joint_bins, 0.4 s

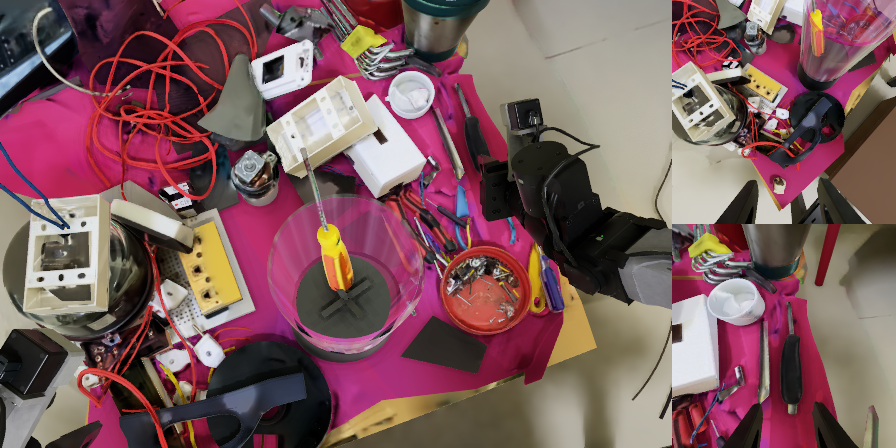R joints 26 102 54 8 20 15, 434 -234 90, 79 1 -62, 2 -100 0, 38. L joints -27 67 95 -84 11 15, 200 255 335, 39 -40 -83, -71 -71 1, 44. Camera 142 48 863, 31 -7 -95, -21 -98 0

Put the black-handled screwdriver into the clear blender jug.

125 133 126 135 125 127 105 128 128 128 128 128 128 125
